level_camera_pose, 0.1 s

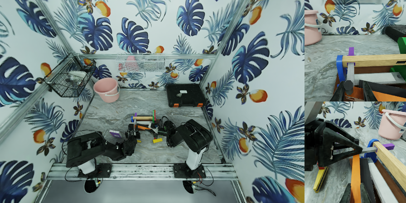R -36 727 318, -95 20 26, 24 -12 96, 14. L -129 707 334, 5 16 99, 100 -2 -4, 29. Camera 808, 0 78 63, 100 0 0
R491682329405520526524488596014 L468677333505516599600498496029

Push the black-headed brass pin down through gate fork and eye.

R491682329405520526524488596000 L467676334502515599600498498030
